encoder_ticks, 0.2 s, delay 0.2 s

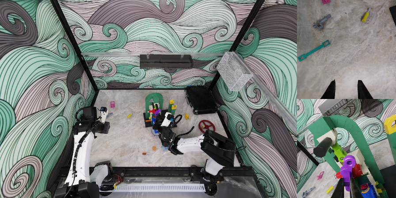R joints 60 98 36 61 49 30, 314 -12 191, 98 19 0, 17 -86 -49, 10. L joints 11 58 58 -64 9 17, 234 324 189, 47 -7 -88, -14 -99 0, 34. Camera -126 57 887, 64 0 -76, 0 -100 0
2731,3166,2461,2740,2604,2394,10,2171,2712,2712,1325,2151,2243,34

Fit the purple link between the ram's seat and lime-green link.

2728,3177,2459,2730,2606,2396,0,2171,2712,2712,1325,2151,2243,35
